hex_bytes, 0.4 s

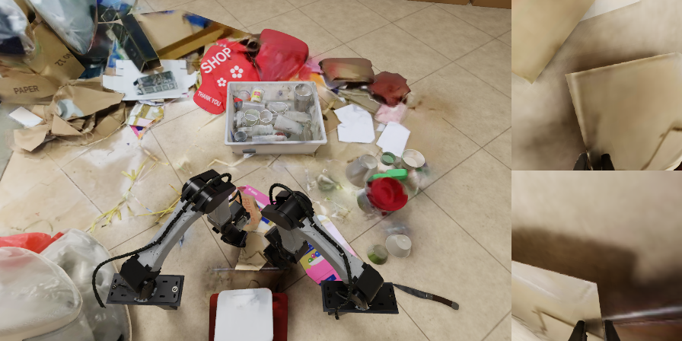R 55 1176 314, -40 91 9, 68 36 -64, 15. L -51 1175 371, 38 91 -14, 82 -41 -41, 11. Camera 1217, 0 85 53, 100 0 0

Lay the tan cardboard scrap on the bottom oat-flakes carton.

A1F62585D82A8017F9D42A676887427C18007F0E2E
